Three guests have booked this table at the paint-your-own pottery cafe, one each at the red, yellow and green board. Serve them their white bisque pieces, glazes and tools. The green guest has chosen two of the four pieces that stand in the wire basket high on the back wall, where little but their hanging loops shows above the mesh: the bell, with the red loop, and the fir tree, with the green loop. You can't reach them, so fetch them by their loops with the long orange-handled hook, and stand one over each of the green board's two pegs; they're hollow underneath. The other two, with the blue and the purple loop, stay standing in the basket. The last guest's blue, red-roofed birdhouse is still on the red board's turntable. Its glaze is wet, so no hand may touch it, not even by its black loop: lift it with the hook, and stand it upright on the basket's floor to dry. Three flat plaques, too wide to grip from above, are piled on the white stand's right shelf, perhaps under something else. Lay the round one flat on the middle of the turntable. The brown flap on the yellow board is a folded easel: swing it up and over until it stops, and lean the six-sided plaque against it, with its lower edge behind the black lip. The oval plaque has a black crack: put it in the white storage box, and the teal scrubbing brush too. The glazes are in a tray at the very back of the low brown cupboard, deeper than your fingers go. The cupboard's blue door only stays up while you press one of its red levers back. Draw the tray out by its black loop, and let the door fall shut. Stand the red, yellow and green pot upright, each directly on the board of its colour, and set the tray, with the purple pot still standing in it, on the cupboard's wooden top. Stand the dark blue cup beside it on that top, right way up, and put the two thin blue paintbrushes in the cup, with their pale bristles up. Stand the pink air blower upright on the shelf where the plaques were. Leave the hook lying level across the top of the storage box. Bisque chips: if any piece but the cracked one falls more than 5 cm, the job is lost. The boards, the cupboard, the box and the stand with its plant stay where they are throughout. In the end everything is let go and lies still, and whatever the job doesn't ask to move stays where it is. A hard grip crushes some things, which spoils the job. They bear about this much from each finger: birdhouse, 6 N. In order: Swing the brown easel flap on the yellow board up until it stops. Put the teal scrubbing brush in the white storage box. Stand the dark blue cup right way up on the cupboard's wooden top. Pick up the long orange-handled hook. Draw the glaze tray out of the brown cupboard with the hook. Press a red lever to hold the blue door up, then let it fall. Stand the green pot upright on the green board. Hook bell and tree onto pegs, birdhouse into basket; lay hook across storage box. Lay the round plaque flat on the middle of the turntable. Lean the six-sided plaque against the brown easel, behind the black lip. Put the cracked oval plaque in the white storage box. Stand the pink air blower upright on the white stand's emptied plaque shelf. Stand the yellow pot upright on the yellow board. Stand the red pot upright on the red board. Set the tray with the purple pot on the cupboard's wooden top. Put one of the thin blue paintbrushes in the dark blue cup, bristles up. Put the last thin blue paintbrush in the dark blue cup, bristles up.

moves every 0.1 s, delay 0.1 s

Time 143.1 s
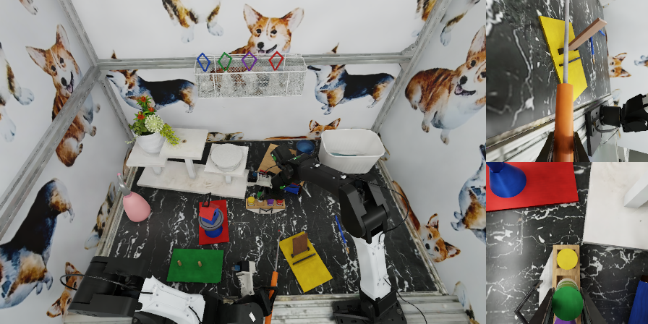C549 R512705381442581503504499600025 L518704299572547550559420491016

R500503500
R500502500
R500502500
R500499494498502498490 L494500500500497500490
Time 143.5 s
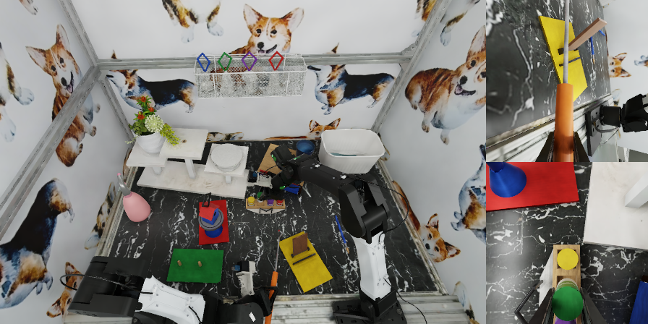C549 R512706381442581503504499600025 L518704299572547550559420491016

R499496489497504497490 L488501501501494501490
R493486480497505498490 L483498495501494499490
R486474473499506498490 L479496490501494498490
R484465474502505500490 L478497489501494497490
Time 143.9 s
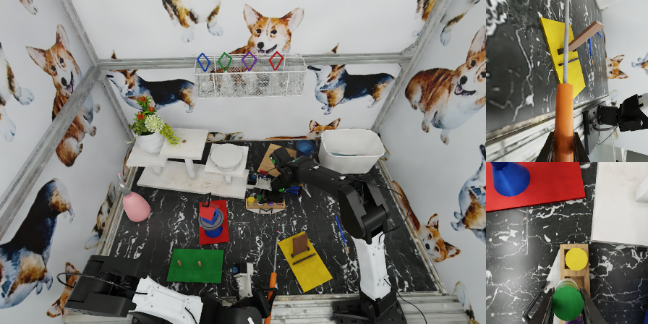C549 R511707377443582501505503600025 L517702297573546551557418492016

R483462473503506500490 L482500482501498497490
R485468472503506500490 L488503475501501497490
R485474469502507499490 L492503467500505497490
R484478467502507499490 L501502466500508497490
